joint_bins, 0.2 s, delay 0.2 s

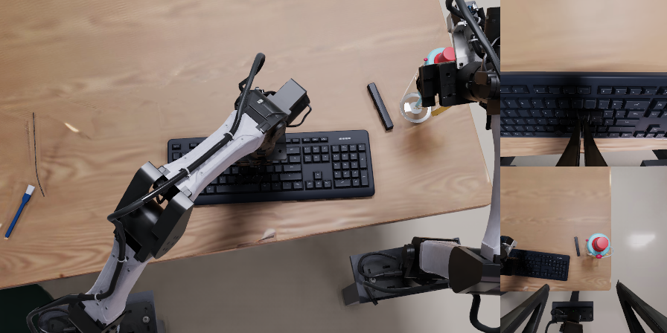R joints -13 77 98 -84 -5 -12, 275 -358 311, 47 -1 -88, 0 -100 1, 92. L joints -53 133 112 -69 -2 -46, 279 -44 46, 4 2 -100, -11 -99 -2, 2. Camera -75 27 1185, 28 -4 -96, -17 -99 0

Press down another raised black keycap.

128 128 128 128 128 128 255 128 131 130 126 129 128 5
